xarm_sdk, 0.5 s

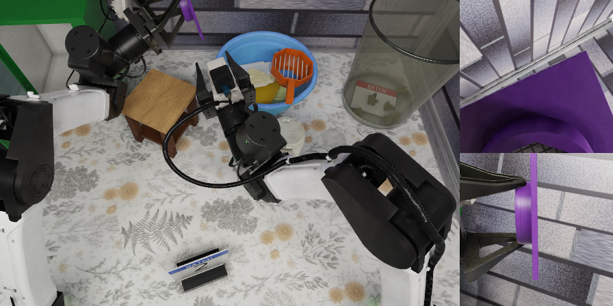R 445 20 255, 89 35 30, 30 -93 20, 55. L 541 87 308, 51 -79 34, -51 4 86, 67. Camera -3 -2 709, 49 -2 -87, 0 -100 2
right.set_servo_cartesian([445.5, 19.7, 255.5, 33.9, -68.6, 165.8])
right.set_gripper_position(496)
left.set_servo_cartesian([540.7, 87.3, 307.7, 68.6, -22.7, 41.4])
left.set_gripper_position(602)

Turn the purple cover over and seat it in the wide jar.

right.set_servo_cartesian([454.6, 29.7, 245.4, 35.4, -68.5, 165.5])
left.set_servo_cartesian([539.4, 84.7, 296.8, 70.1, -22.6, 40.4])
left.set_gripper_position(363)
